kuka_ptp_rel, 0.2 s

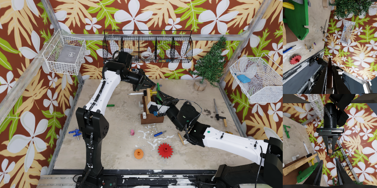R joints 51 77 48 33 19 -63, 321 1 333, 85 53 5, 21 -43 88, 33. L joints -18 118 128 -68 59 -50, 392 23 328, -2 -90 -43, 22 -43 88, 10. Camera -125 85 874, 64 -1 -77, -1 -100 0

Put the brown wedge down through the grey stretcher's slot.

R: PTP_REL {A1 0.02, A2 0.00, A3 -0.05, A4 -0.23, A5 -0.14, A6 0.07}
R: GRIP(33.9)
L: PTP_REL {A1 0.00, A2 0.02, A3 0.01, A4 0.00, A5 -0.01, A6 -0.07}
L: GRIP(0.0)
